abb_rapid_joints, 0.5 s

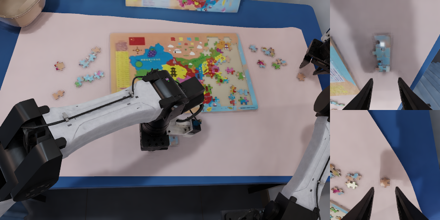R joints -28 154 151 -84 1 5, 460 -582 42, 5 -4 -100, -54 -84 0, 46. L joints -60 138 120 -75 0 28, 227 -53 36, -3 4 -100, -100 -4 3, 53. Camera 15 0 700, 41 -13 -90, -5 -99 12
T_ROB_R: MoveAbsJ [-27.7,153.7,150.9,-83.6,0.6,4.9], vmax, fine, tool0;
T_ROB_R: g_MoveTo 45.7;
T_ROB_L: MoveAbsJ [-59.5,137.8,120.0,-75.3,0.4,27.9], vmax, fine, tool0;
T_ROB_L: g_MoveTo 53.2;

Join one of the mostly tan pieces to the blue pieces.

T_ROB_R: MoveAbsJ [-27.7,154.2,152.0,-84.1,0.6,4.8], vmax, fine, tool0;
T_ROB_R: g_MoveTo 45.4;
T_ROB_L: MoveAbsJ [-50.0,125.5,106.0,-71.2,0.3,11.9], vmax, fine, tool0;
T_ROB_L: g_MoveTo 53.0;
